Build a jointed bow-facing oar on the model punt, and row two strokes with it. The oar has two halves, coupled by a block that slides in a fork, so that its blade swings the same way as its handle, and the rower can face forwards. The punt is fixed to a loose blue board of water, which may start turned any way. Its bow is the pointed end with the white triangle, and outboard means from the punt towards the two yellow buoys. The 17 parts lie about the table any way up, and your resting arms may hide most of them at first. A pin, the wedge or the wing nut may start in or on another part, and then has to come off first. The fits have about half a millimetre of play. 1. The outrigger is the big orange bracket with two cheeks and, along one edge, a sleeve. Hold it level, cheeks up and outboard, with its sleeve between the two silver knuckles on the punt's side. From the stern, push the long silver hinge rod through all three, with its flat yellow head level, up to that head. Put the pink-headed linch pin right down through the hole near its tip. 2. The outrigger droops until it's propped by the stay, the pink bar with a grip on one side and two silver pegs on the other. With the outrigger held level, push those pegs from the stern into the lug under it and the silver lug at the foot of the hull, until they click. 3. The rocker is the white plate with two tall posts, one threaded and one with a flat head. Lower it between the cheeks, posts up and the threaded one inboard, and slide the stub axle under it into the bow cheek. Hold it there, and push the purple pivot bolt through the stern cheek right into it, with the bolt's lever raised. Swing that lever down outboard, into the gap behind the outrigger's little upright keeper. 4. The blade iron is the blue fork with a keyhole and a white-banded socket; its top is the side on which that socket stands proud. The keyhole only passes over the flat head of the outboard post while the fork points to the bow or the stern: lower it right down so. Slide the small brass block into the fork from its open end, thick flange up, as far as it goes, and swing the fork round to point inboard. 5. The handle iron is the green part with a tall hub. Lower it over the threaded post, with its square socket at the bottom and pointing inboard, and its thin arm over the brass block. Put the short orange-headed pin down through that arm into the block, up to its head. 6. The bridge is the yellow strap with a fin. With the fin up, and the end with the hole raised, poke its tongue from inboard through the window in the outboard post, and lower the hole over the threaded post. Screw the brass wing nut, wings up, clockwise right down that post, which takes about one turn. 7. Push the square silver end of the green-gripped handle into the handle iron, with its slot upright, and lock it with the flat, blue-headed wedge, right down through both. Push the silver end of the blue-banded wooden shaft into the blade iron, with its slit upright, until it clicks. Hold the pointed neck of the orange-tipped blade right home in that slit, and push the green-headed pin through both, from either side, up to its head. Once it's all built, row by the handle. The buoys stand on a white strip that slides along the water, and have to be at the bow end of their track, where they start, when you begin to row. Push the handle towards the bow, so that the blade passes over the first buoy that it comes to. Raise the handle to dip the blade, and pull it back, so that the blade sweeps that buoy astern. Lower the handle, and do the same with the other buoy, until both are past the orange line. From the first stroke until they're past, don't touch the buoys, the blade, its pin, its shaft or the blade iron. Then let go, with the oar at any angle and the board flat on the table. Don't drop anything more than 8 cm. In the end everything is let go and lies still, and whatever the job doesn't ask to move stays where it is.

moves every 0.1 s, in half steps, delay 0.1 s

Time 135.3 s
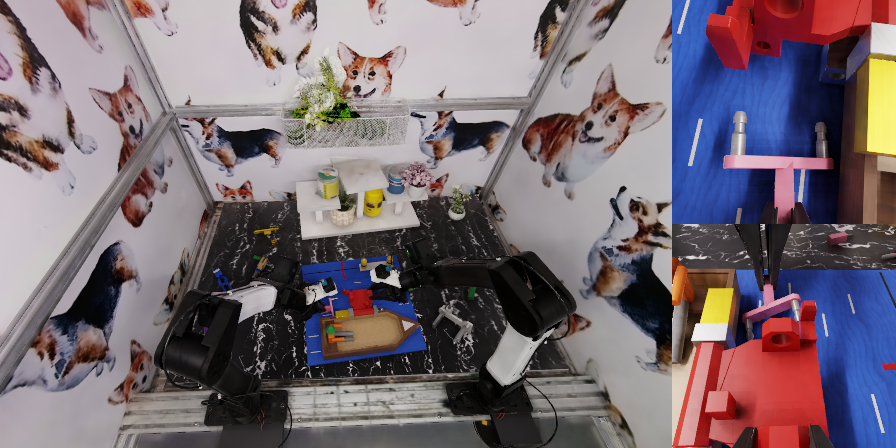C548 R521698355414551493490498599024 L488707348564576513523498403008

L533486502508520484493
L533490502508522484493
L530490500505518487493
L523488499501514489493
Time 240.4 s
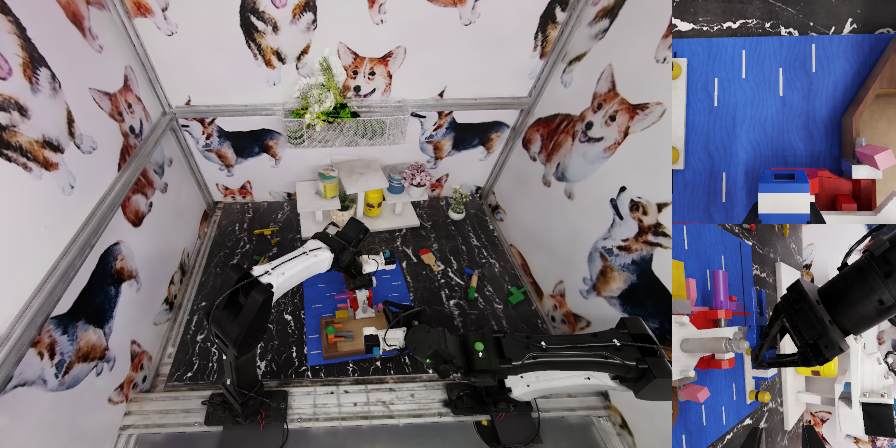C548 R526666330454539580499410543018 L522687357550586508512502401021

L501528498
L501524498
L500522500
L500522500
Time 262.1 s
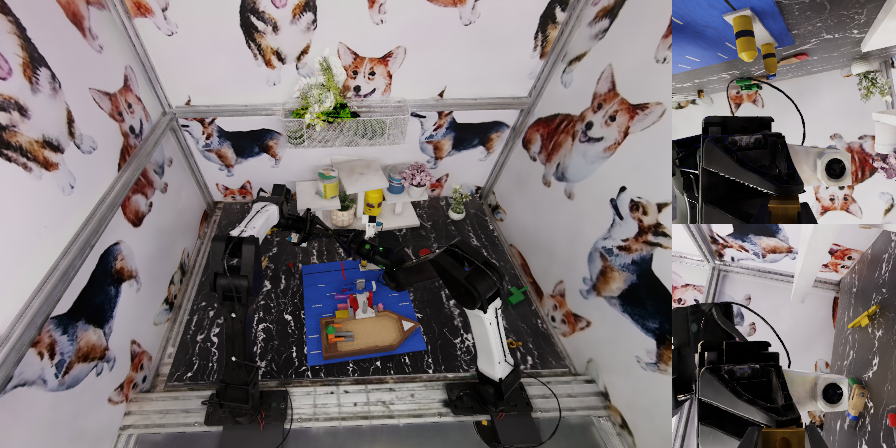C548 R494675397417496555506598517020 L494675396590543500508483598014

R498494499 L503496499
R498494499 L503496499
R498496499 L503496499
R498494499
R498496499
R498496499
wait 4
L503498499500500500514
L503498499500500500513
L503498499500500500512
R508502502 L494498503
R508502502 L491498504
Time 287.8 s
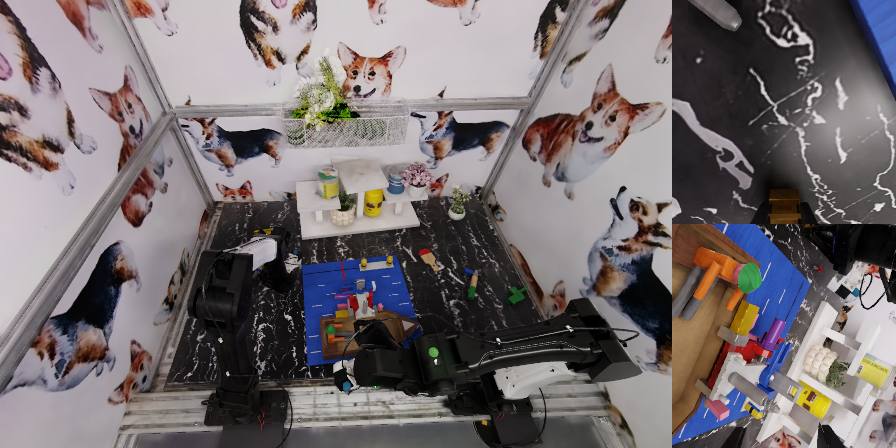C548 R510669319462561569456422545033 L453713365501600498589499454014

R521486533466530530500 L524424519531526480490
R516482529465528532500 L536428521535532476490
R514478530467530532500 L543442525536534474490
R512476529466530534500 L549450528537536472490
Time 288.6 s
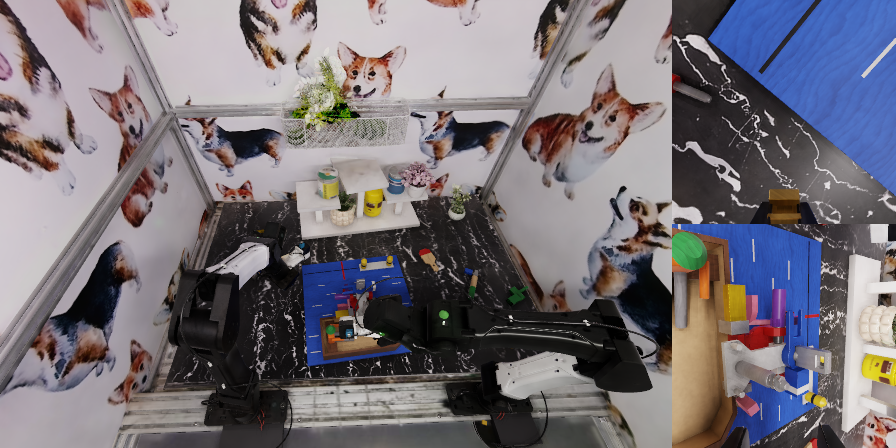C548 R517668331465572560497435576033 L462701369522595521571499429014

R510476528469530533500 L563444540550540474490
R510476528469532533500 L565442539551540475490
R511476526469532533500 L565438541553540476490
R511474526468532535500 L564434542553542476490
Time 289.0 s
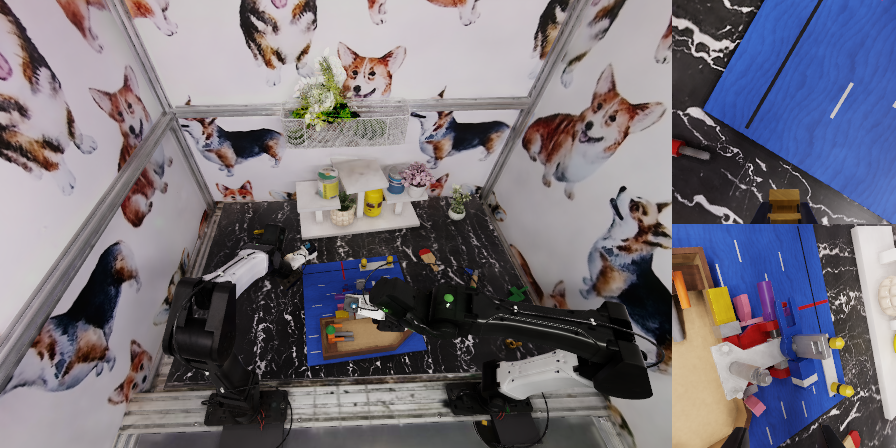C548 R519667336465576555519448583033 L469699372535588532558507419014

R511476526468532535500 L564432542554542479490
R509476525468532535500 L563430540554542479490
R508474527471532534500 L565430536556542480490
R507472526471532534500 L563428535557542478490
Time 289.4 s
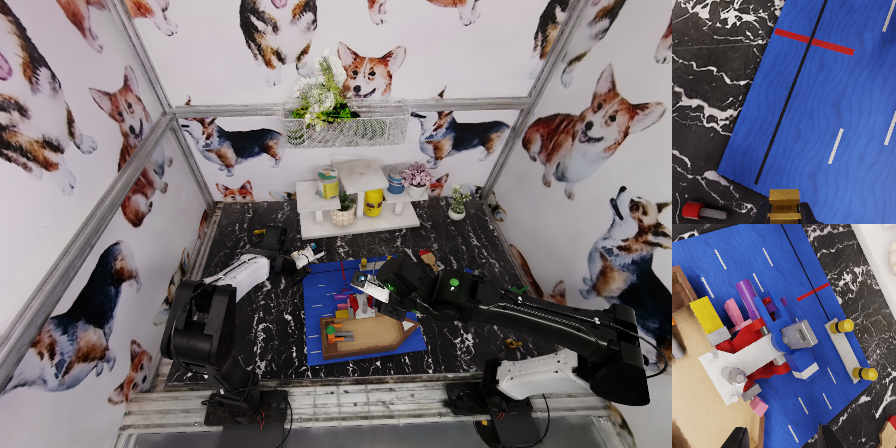C548 R522666341463578550541466584033 L476695376547579540543519412014

R508474527471532534500 L563426535559540479490
R508476529471532534500 L564424533560540480490
R508478529469532533500 L564424533561540482490
R506480528469530533500 L563424531561540482490
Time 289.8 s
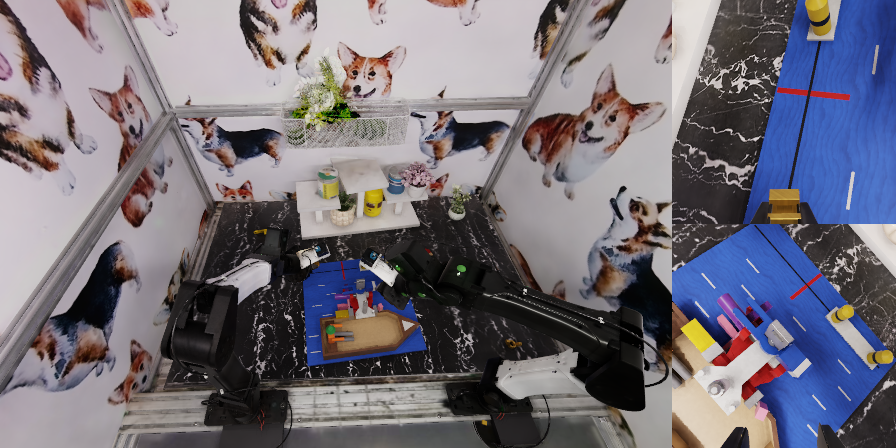C548 R526664347460579546561485578033 L483691379559566546530535411014

R505482530469530533500 L560426532560540484490
R503486529468530531500 L559434529558540485490
R503486529468530531500 L559442526558540485490
R503484529468532531500 L559442522558540485490
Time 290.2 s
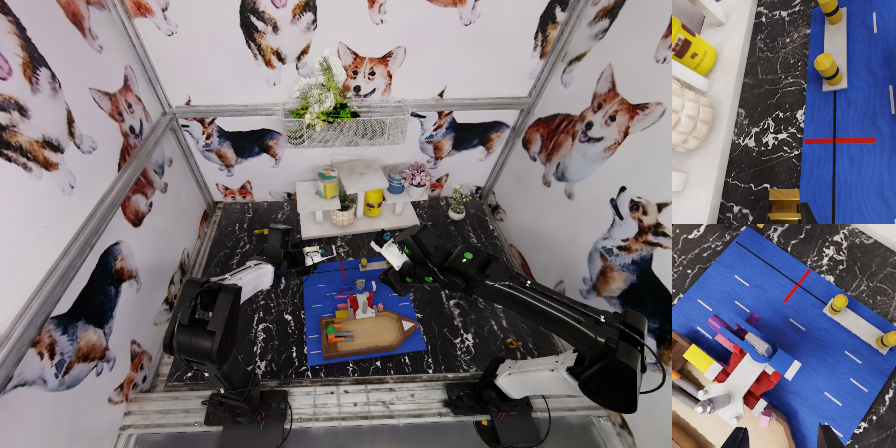C548 R528662352456579543574505567033 L490685383570552549517554418014

R507484531469532533500 L557440521558538485490
R507484531469532533500 L558436519559538486490
R506484532469532533500 L556436518558538488490
R503482533470530532500 L555434520561538487490
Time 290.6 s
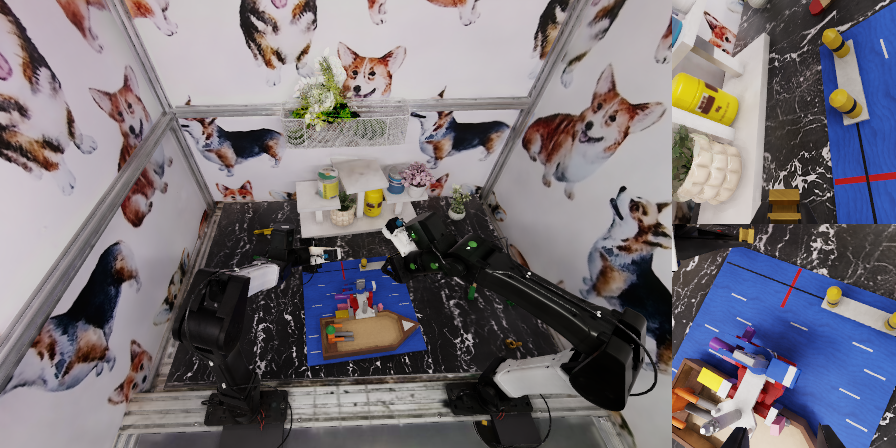C548 R531662357452579539583526549033 L497683385579540546507570428014

R503480533470530532500 L554428522563536488490
R505482534470530532500 L555422524566536487490
R506482532467530532500 L554418522567534488490
R506482532467530532500 L553420519567534488490
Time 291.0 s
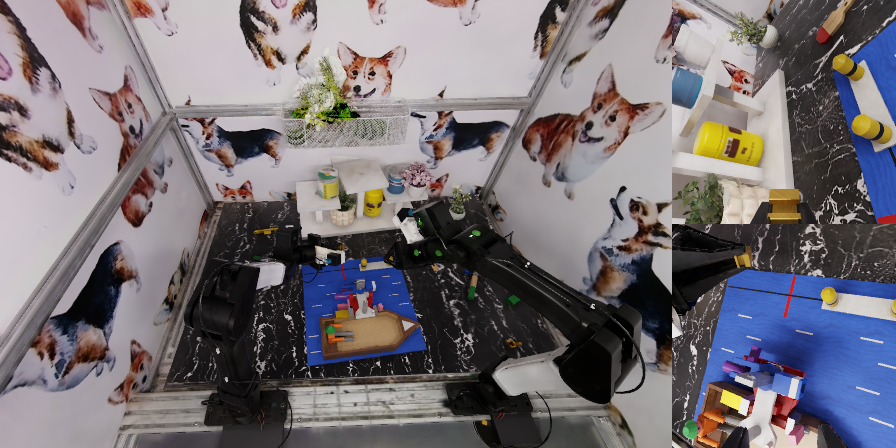C548 R534660362448577537585544529033 L503679388587527542500584445014

R506482532467530532500 L552424516567534488490
R506482532469530533500 L551428515565534489490
R507482533469530533500 L549430514565532489490
R506482535469530533500 L548430512565532489490
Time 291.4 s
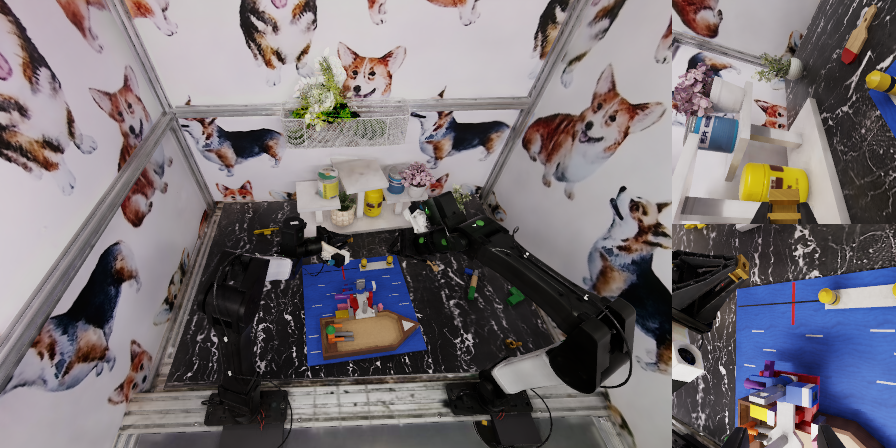C548 R536659367443575535581559506033 L510675392593515534497595468014

R505480539469530533500 L547432509565530489490
R505478539471528534500 L548436507565530489490
R506478539471528534500 L546438506564528490490
R508478540471528534500 L546442504564528490490
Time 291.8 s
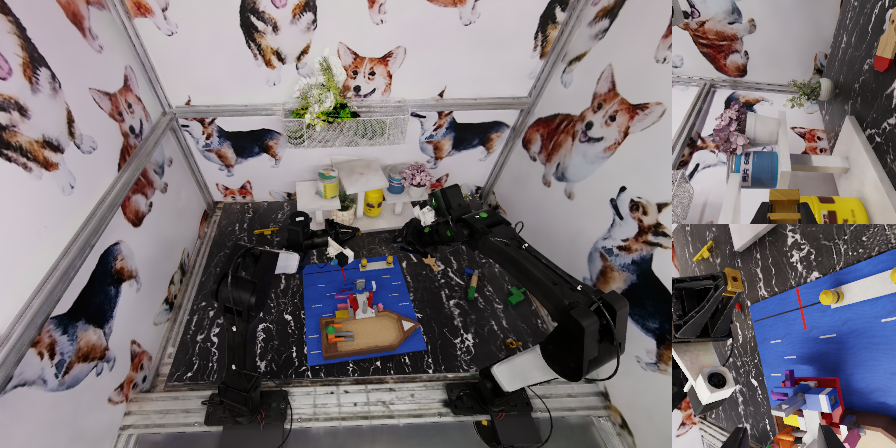C548 R539659372439572533571569482033 L517670394597504524498600493014

R507476542471528534500 L544444503564526490490
R506476544472528535500 L545448501564526490490
R505476546472528535500 L545452501564526490490
R505476546472528535500 L544454498561524491490
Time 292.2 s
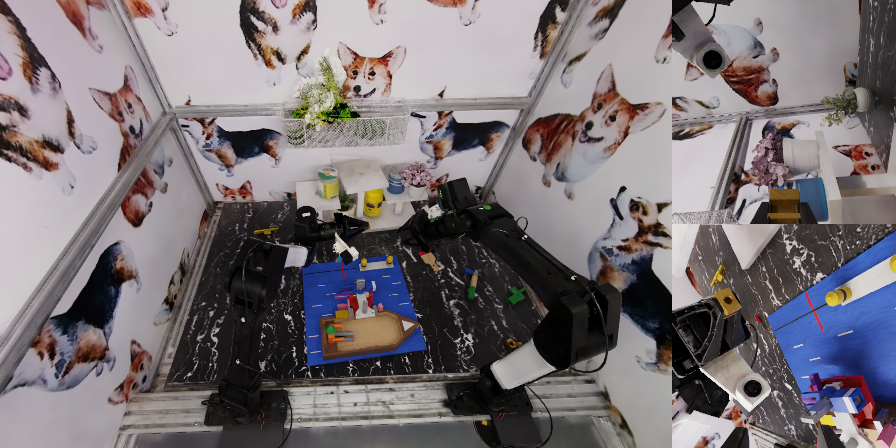C548 R541658378434568533555573460033 L524665396599496513502598520014

R504476547472528537500 L543458495561524491490
R504476547472526537500 L544462494561522491490
R503478551472526537500 L545468492561522491490
R501480550474526536500 L544474489558520492490
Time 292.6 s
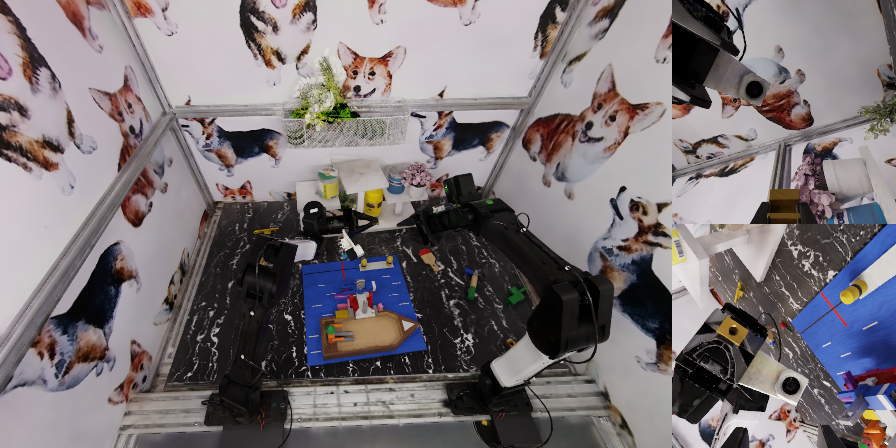C548 R543657384429562533536572441033 L531662397600491499508589545014

R497482539483518527500 L531480489544514494490
R495484536483516527500 L516482490528510494490
R492486537484514526500 L505484494518506496490
R493490539483514525500 L502484496513504496490
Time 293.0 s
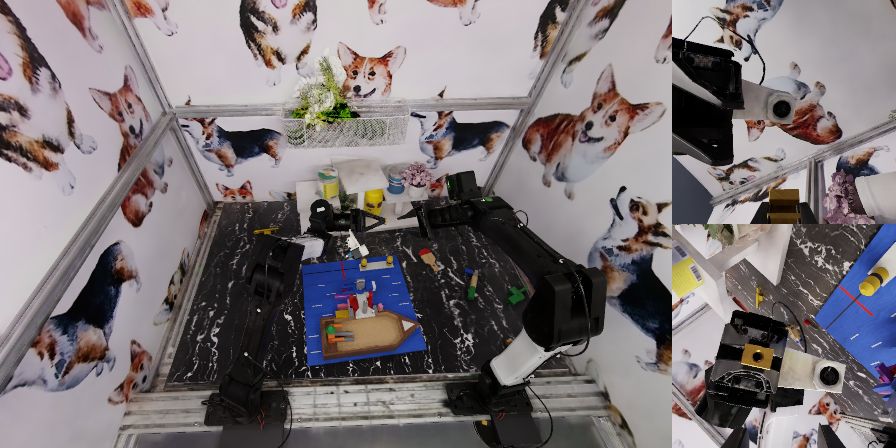C548 R543656388426557534520568430033 L535661395599490492513581557014

R497490532491510518500 L501484498509502496490
R493488526493508517500 L502486501508502497490
R490488524493508517500 L502488501505500498490
R486494522491510518500 L502494501
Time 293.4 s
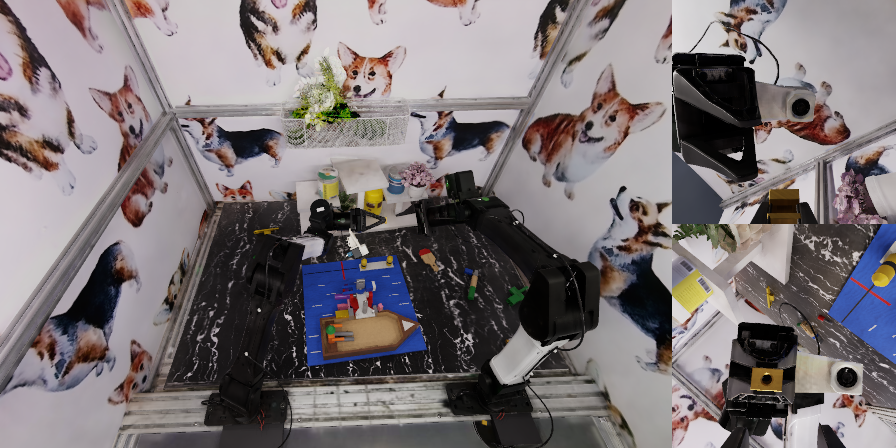C548 R542656390424554535510564424033 L535659395599489491514579560014

R484502521489510517500
R486508518490508515500
R493510514492504511500
R493510510496500507500
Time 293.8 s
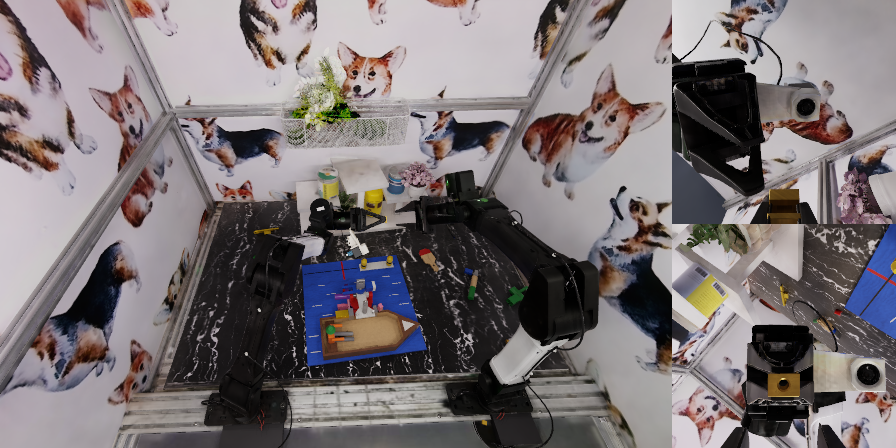C548 R541656392423551538501561421033 L535659395599489491514579560014

R494508508
R495508506
R495508506
R495508504
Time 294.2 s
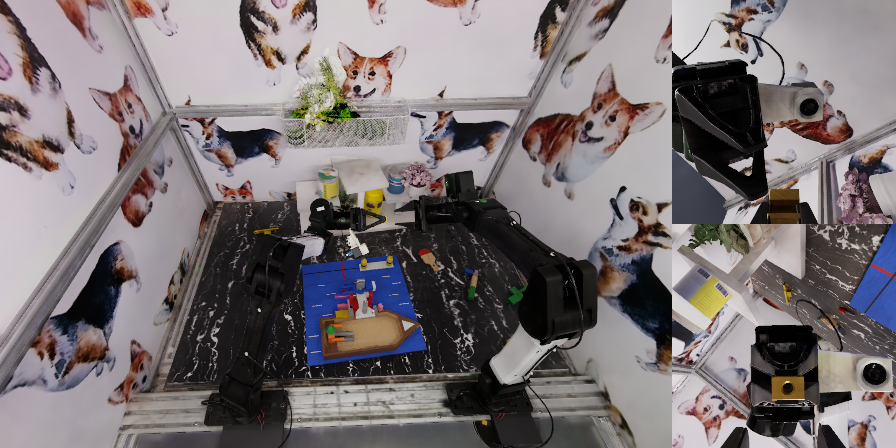C548 R541656393422550537500560420033 L535659395599489491514578560014

R498504504
hold
hold
hold
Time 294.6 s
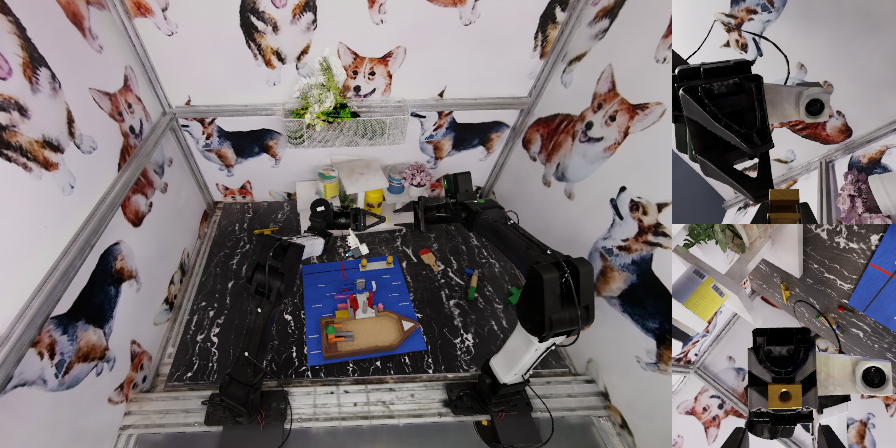C548 R540657393421550536500560420033 L535660395599489491514579560014

hold
R493506505502502501500
R485512508503504504500
R484516510
R482518509
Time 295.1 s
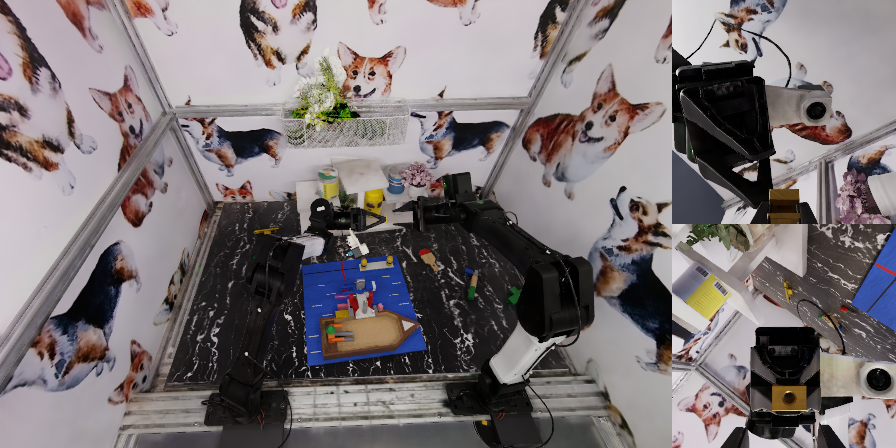C548 R539658394420548537500561421033 L535660395599489491514579560014

R485512512
R485512512
R485516510
R485518510498506499500
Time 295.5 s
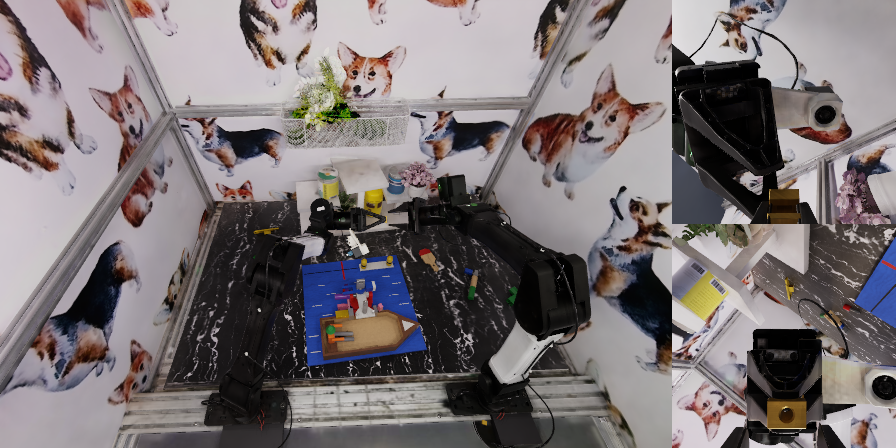C548 R536659395420547537500562421033 L535660395599489491514579560014

R487516511498506499500
R494514508498506499500
R496510507498506499500
R500510504496506498466
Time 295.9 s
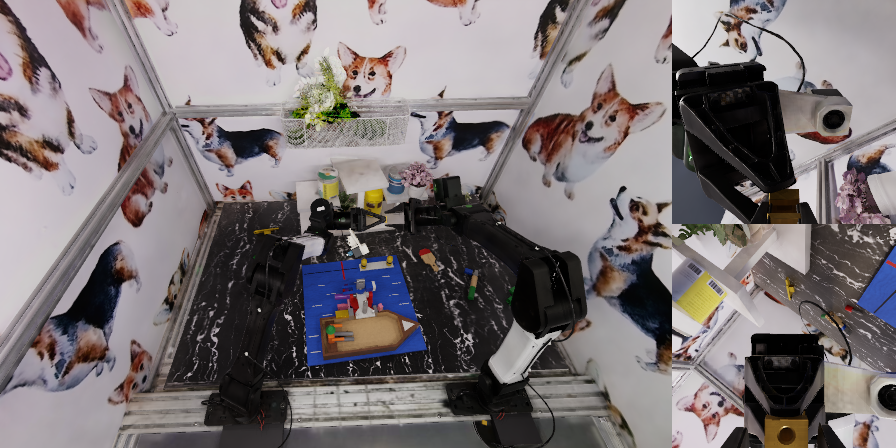C548 R534660396420546537499562421033 L535660395599489491514579560014

R501508503496506498466
R501508503496506498481
R501508503496506498481
R501506503499504497481
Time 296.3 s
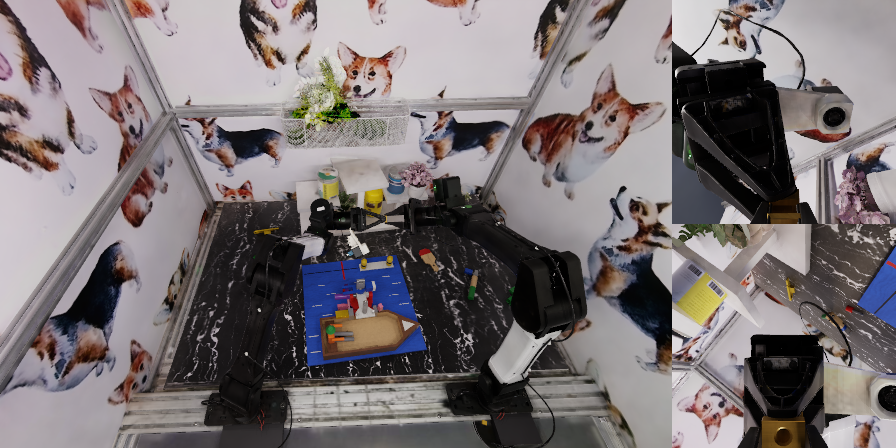C548 R534660396420546537499561421020 L535660396599489492514579560014

R501504503
R501504503 L499496497
R501504503 L499496497
R501504503 L499496497
R501504503 L499496497
R504504502 L502496496
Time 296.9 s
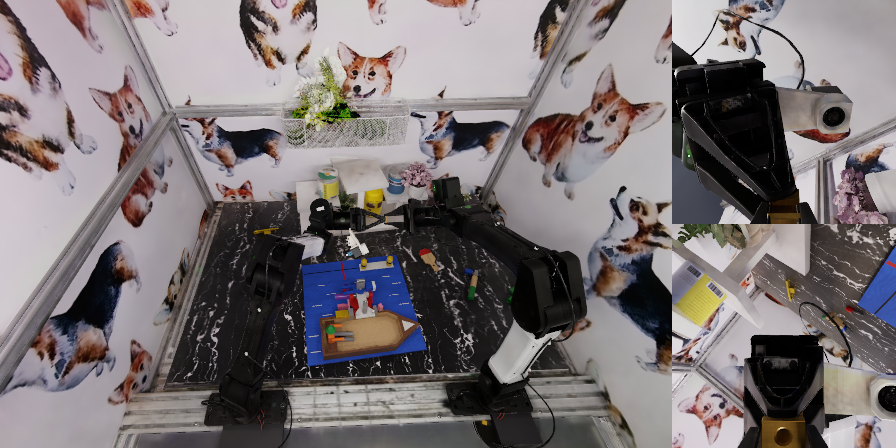C548 R534661396420546538498561421020 L535660396599489492514579560014

R504502502 L502496496
R504504502 L502496496
R504502502 L501496498
R504502502 L502496496
L502496496
L501496498
L501496498
L501496498501502498514
L501496498501502498513
L501496498501502498512
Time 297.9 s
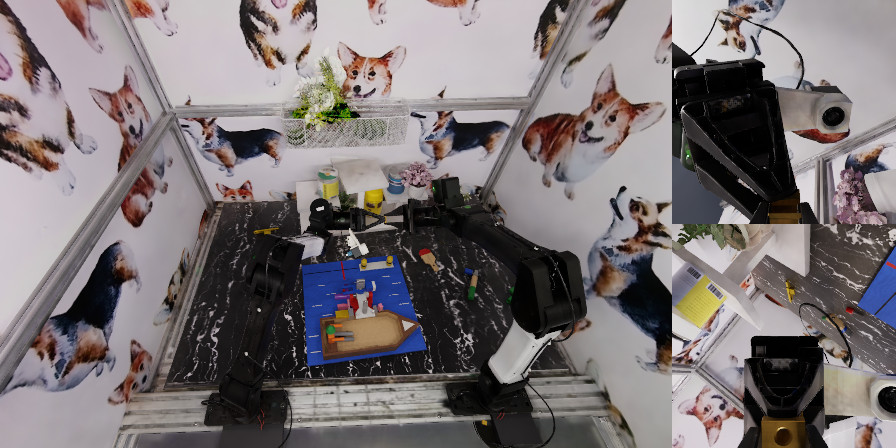C548 R535661397422548539498561421020 L535660395599489491514579559026

R497496496
R497496496
R497496496
R497496496 L485500503
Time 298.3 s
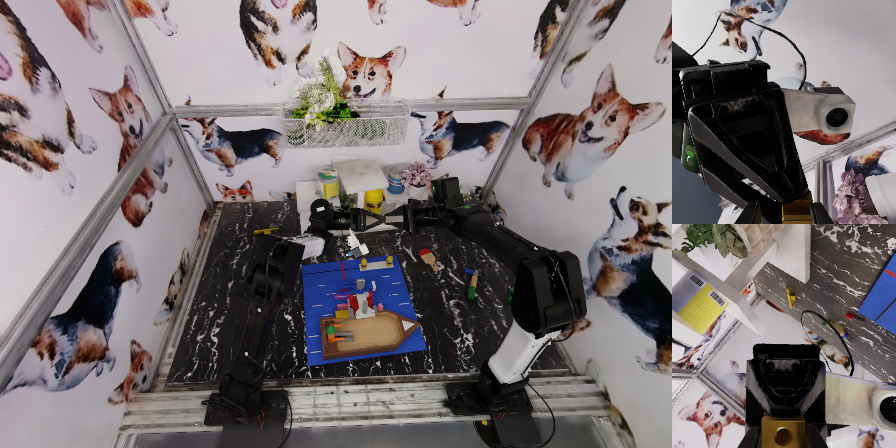C548 R534661397422548539498561421020 L535660395599489491514580558026

R497496496 L472500506
R497498496 L465502506
L472506506
L469508508
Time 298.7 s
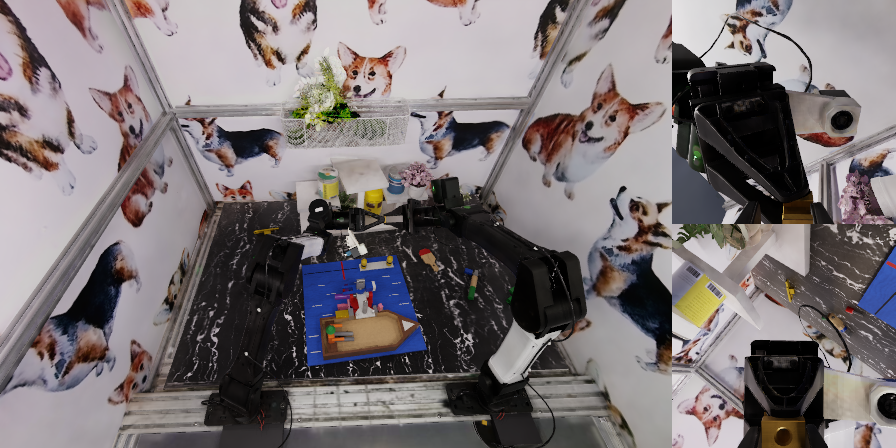C548 R533661396420546537499562421020 L533659394599489488516579559027

R504504502 L468510510
R506504501 L464512513500494500500
R507504504 L462514516500492500500
R511506506 L459514517499492502500
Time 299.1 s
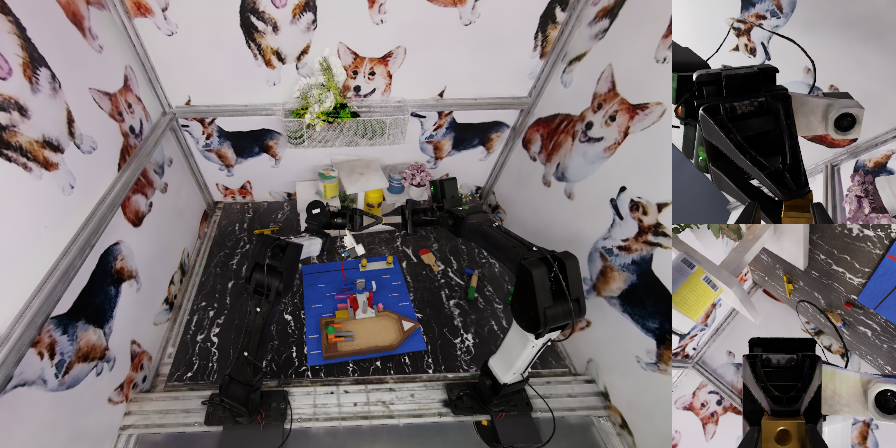C548 R532661395419546536499561421020 L532659394599488488517578560027

R509504505 L458512519497492501500
R507502504 L464510517497494501500
L474508516496494500500
R486492493502494505490 L483512511492494503500
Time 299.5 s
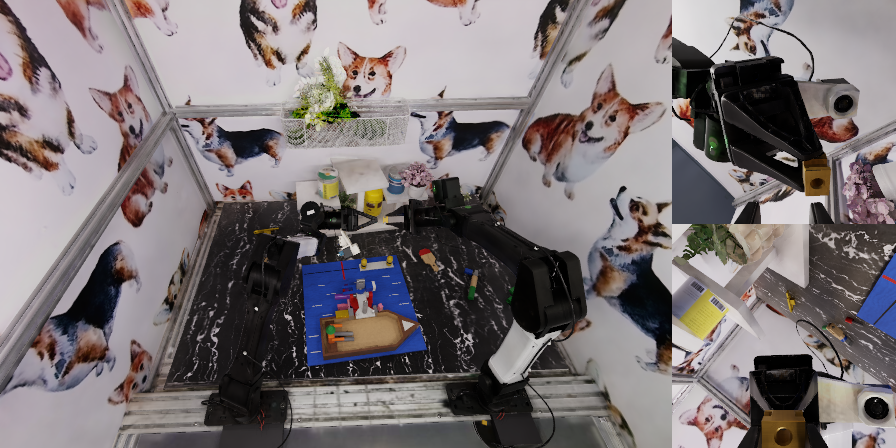C548 R536662397423549540497561421020 L528658395599488488517576562027

R484492492502494505490 L487514511492494503500
R486492493502494505490 L488516514489494503500
R489492494502494505490 L488514514492494503500
R489490494502494505490 L488512514492494503500
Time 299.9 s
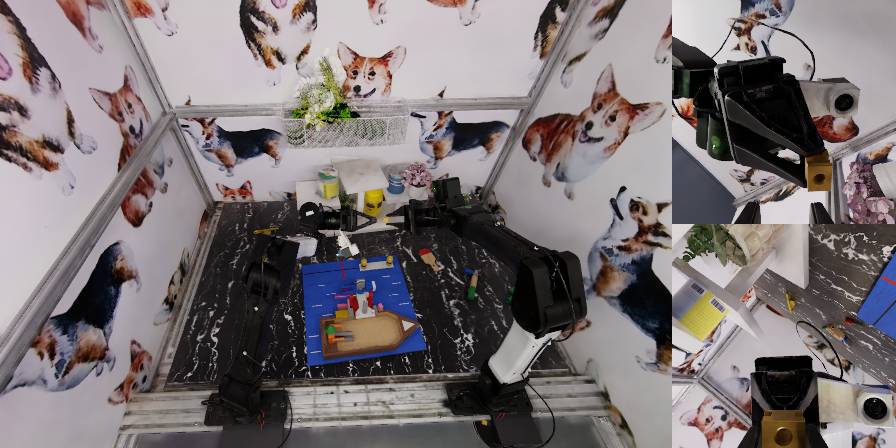C548 R536662397422549540497561420020 L527659395599488488516577561027

R490492497 L490506511495496502500
R494494499 L495502509
R496496500 L500496504
L502494501
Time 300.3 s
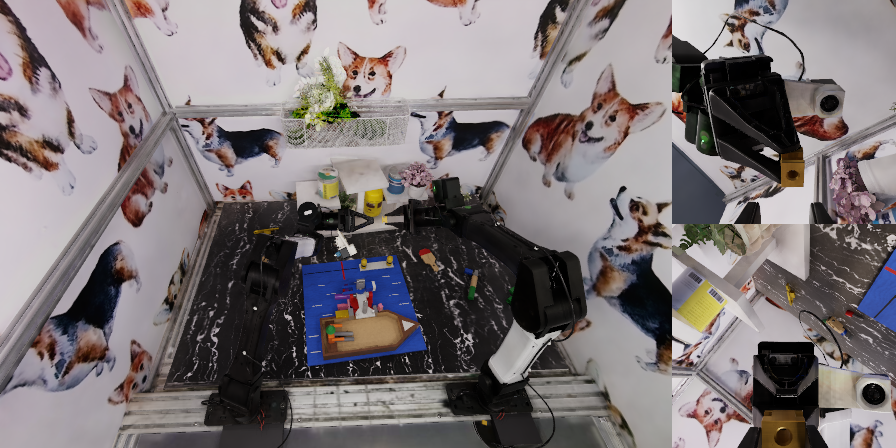C548 R534661396421547538498561421020 L526661396599489490514580559027

L502494501
L502494501
L502494501
L502494501
L500494500
L501494498
L501494498
L501494498
L501496498
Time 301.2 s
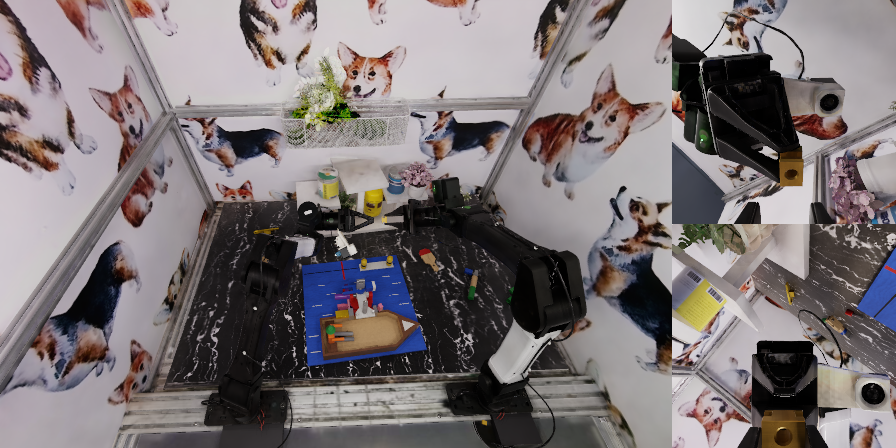C548 R534661396421547538498561421020 L526661396599489491514580559027

hold
hold
hold
L487500491486494502500
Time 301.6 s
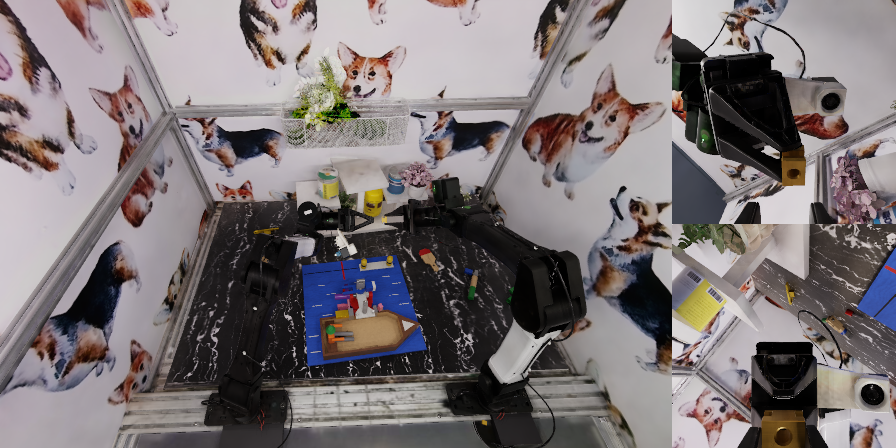C548 R534661396421547538498561421020 L526661396599489491514579559027

L472502481471488503500
L460506472457482505500
L454510476450478505500
L450518483444476504500
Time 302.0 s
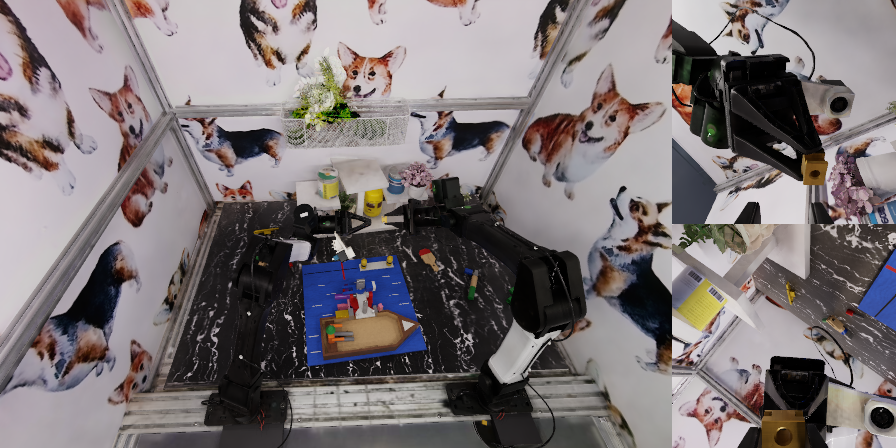C548 R534661396420547538498561421020 L522658391599489498510586550027

L452528484440476502500
L452532484438478502500
L451532481438478502500
L451528481439478500500
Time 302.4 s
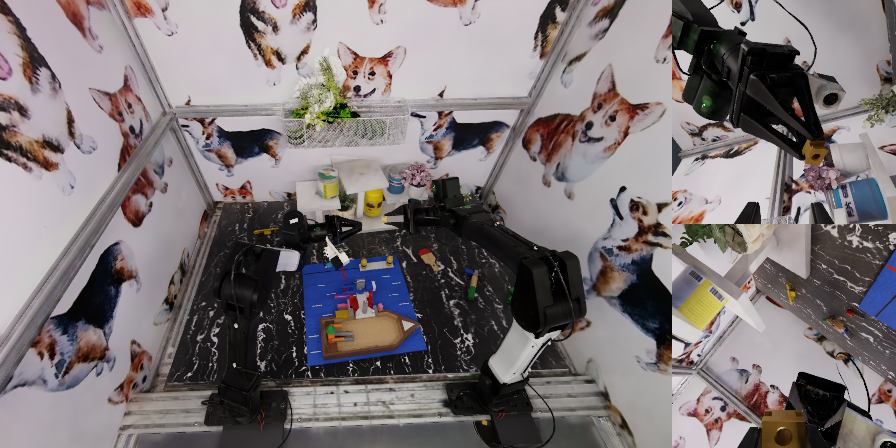C548 R534661396420547538498561421020 L515658387599491512505596528027

L450528478439476500500
L452530479438476497500
L452534479437478496500
L452536479437478496500
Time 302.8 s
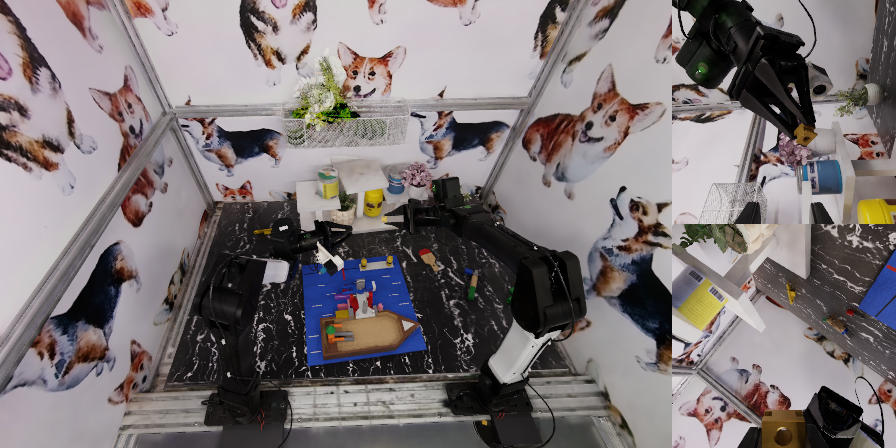C548 R534661396420547538498561421020 L507658382596494526505600505027

L451536477437478494500
R476504490507494490490 L450536474436476493500
R453506482516486482490 L452536475437476492500
R433508474526476473490 L452538475438476490500
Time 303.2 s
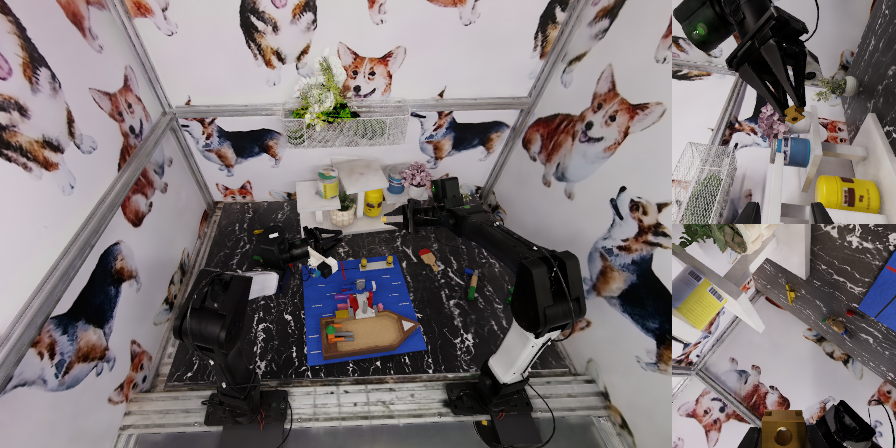C548 R531661395421548538501563422020 L500657378592499538509598482027

R431510473531472471490 L452542475436476489500
R438514476533474468490 L451544472436476489500
R442518477533474468490 L451544472437476487500
R441518478534472466490 L451544472438476485500
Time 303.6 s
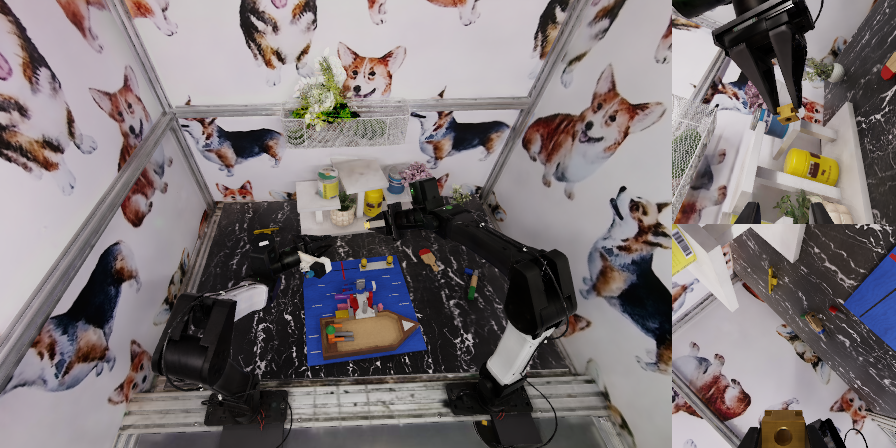C548 R518661390422553533522572434020 L493657373587504550518590461027

R441516478534472466490 L454548471436476484500
R443518479534470466490 L454550471434476484500
R444522477533470468490 L453548469435476482500
R446526478533470468490 L453550469436476480500
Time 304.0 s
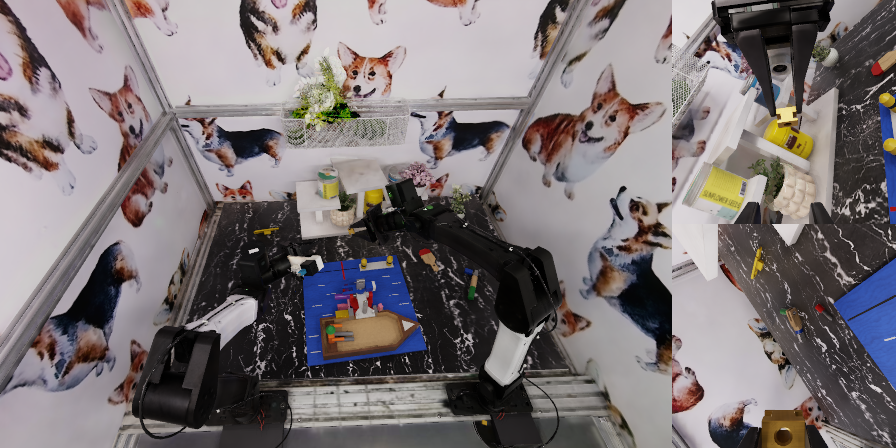C548 R506662386424559529541577451020 L485657369580510559531578445027

R448530479533470468490 L454552467436476480500
R449532480533468468490 L456554468436476480500
R451534481533468468490 L455554465437476478500
R453538482533466468490 L455556465437476478500
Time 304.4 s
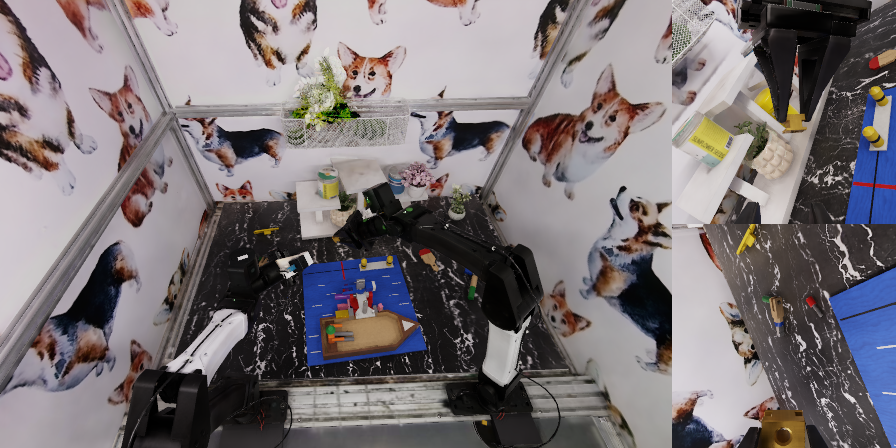C548 R495665382428565525558576471020 L478657365572516567546561436027

R453542482532466469490 L455558465436476476500
R455546483532466469490 L458556464436476476500
R456550484532466469490 L459556463437476474500
R460552486534464470490 L460552463440476473500
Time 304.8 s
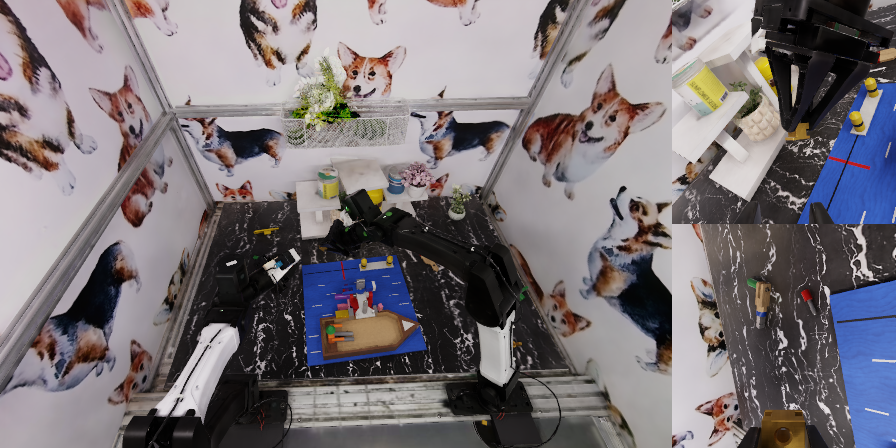C548 R486671378433570523571570493020 L470659360564524573561540432027

R462552487534464470490 L460548463442474472500
R464554488533462472490 L460544463443474470500
R464552488533462472490 L460538463445474471500
R464552488533462472490 L460532465448474470500
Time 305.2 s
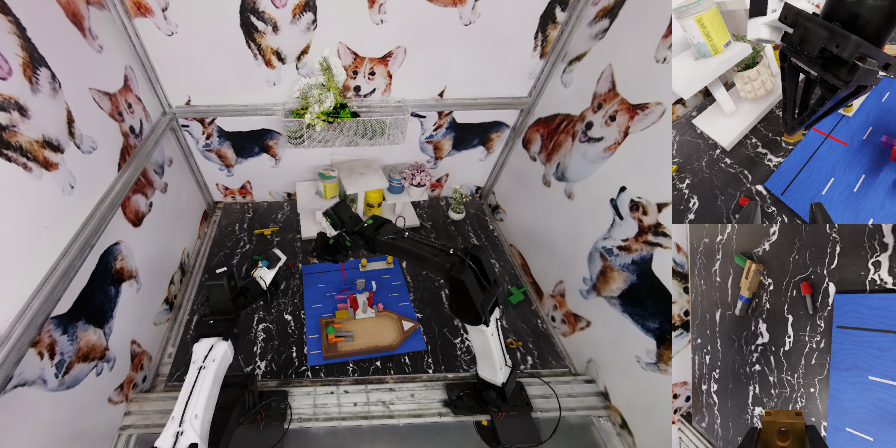C548 R478679375437575521578560517020 L462663355556534576575517437027

R464554488533462472490 L464526465449476469500
R464554488533460472490 L465524464451476468500
R464554488530460473490 L469522461452478466500
R465554489530460473490 L472520458453478464500
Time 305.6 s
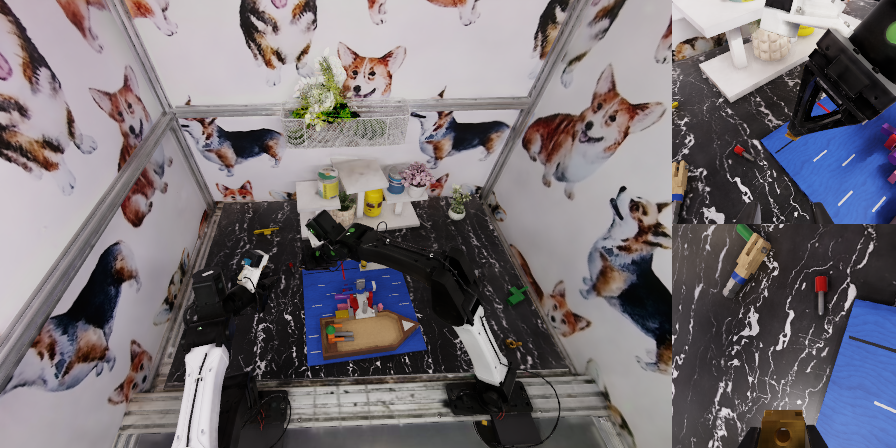C548 R470686372442579520578547541020 L454664351547543577587496450027

R465554489530460473490 L475518457456480463500
R466556487528460472490 L477518458457480462500
R467556485529460470490 L478518459458480460500
R470560484529458470490 L481514458461480459500
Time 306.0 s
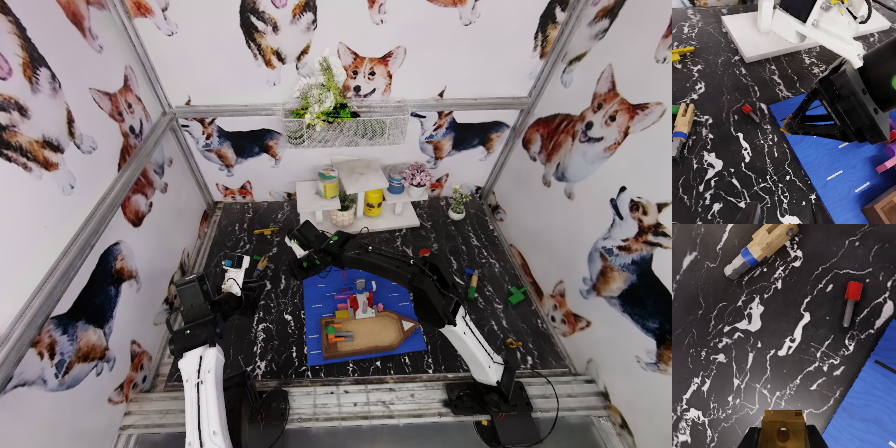C548 R461693370446582520572533561020 L446665346539551577592477468027

R474562484529458470490 L481512458462480460500
R489548492521470477490 L495512470470490466500
R494544495518474478490 L498512474474492468500
R496540498517476480490 L500510478477494470500
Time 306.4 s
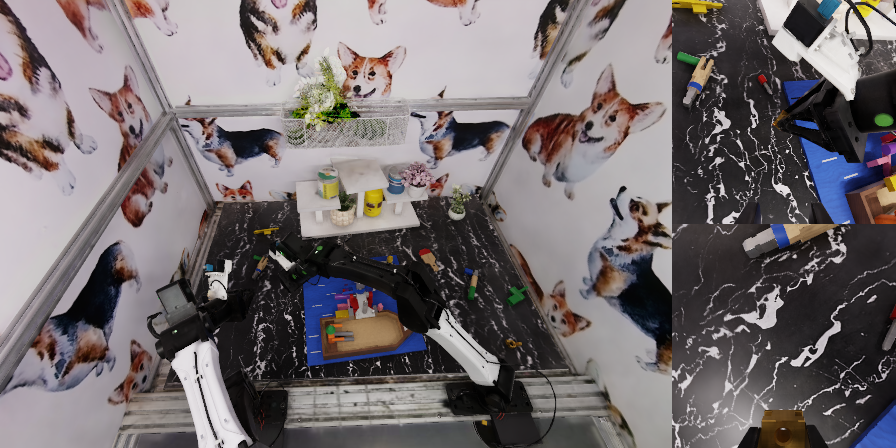C548 R456700366451585520563518576020 L441667341536558573591462485027

R493538501516476482490 L493506478479492471500
R497536496513480484490 L501504485486496475500
R503538495510482485490 L509502491492502480500
R506536497507484486490 L516500495497506485500
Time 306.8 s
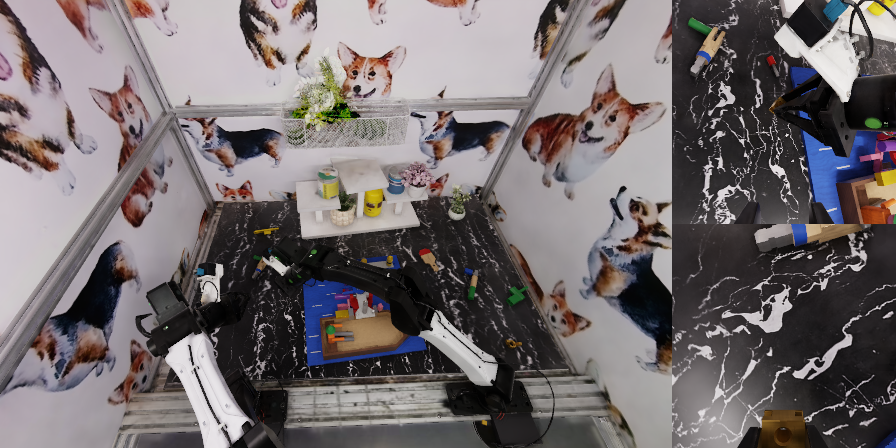C548 R454703366453586521555510583020 L438668338535561571589454496027

R506534501509486487490 L513496500500508487500
R504536500509486487490 L512496502502508488500
R505536498509486487490 L512494504502508488500
R504534497508486489490 L510496503503506490500
